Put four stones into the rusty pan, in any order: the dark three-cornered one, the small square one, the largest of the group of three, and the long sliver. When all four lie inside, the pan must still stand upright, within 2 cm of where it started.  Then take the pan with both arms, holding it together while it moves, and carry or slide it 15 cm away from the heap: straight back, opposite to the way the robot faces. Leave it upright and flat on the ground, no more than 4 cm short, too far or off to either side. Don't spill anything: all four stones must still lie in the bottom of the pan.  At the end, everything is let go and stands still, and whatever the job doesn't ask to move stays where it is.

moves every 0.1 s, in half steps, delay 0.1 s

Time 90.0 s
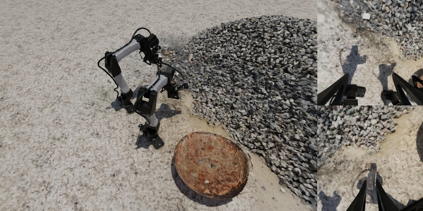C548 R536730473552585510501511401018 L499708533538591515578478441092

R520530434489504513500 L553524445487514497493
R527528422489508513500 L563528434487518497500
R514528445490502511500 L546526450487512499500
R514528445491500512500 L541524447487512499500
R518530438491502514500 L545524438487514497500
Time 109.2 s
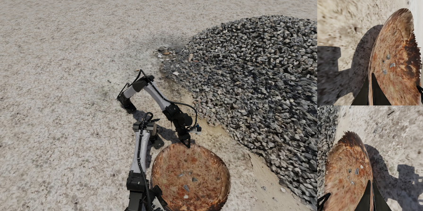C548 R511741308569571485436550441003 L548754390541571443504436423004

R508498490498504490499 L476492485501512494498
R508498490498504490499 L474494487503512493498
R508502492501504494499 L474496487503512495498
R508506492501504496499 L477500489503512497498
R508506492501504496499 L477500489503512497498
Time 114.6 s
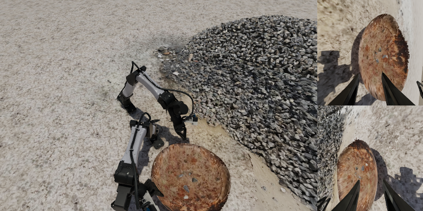C548 R503722308571569483436551443046 L540734395539572442498438422046

hold
hold
hold
hold
hold
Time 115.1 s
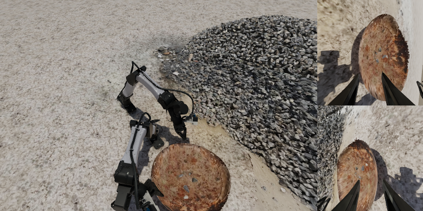C548 R503722308571569483436551443046 L540734395539572442498438422046

hold
hold
hold
hold
hold
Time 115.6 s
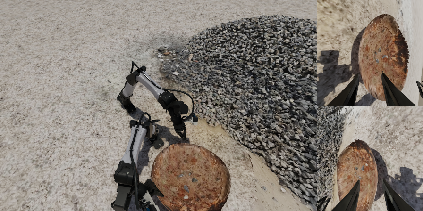C548 R503722308571569483436551443046 L540734395539572442498438422046

done
